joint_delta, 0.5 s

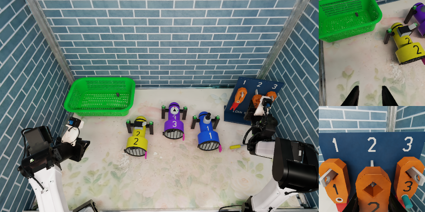R joints -15 100 38 64 -2 0, 462 -422 195, 97 -23 3, -23 -97 0, 40. L joints 32 55 57 -58 34 40, 246 342 226, 69 -23 -68, -33 -94 -1, 33. Camera -106 45 886, 63 0 -78, -1 -100 0

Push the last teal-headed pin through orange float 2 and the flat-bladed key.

R500529538489495501460 L500500500500500500501
